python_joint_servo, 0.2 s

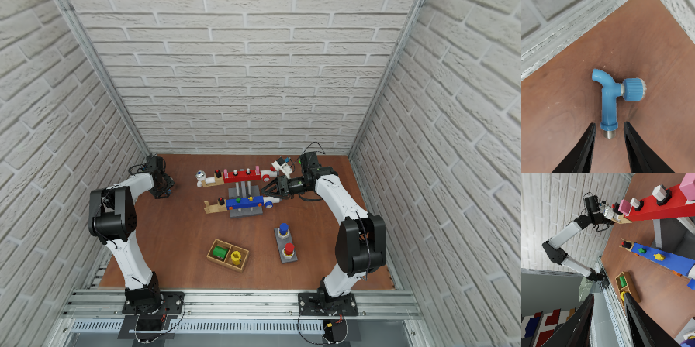R joints 11 94 77 -50 -67 4, 315 -91 242, -1 94 -35, 37 -32 -87, 39. L joints 7 116 79 -25 -11 -38, 472 397 50, 45 24 -86, 70 -69 17, 36. Camera -140 -73 889, 64 1 -77, 1 -100 0
right.servo_j([0.189, 1.633, 1.350, -0.873, -1.170, 0.067])
right.gripper.move(0.039)
left.servo_j([0.127, 2.017, 1.375, -0.434, -0.194, -0.663])
left.gripper.move(0.036)

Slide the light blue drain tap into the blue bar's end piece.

right.gripper.move(0.038)
left.servo_j([0.134, 2.055, 1.377, -0.387, -0.192, -0.666])
left.gripper.move(0.035)
